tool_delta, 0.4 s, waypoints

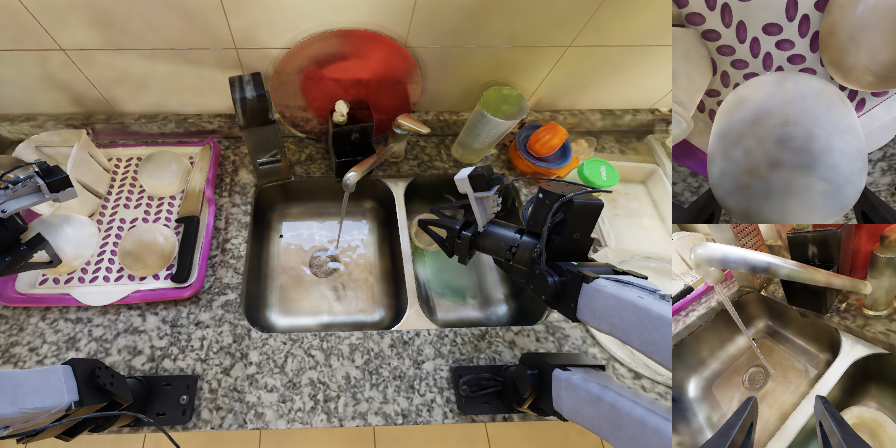R 176 472 230, -72 43 55, 68 24 70, 42. L -478 453 169, -1 100 -1, 78 1 -62, 90. Camera 710, 1 91 42, 100 -1 0

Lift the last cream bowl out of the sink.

R452547488478486539500 L487507507494493498482
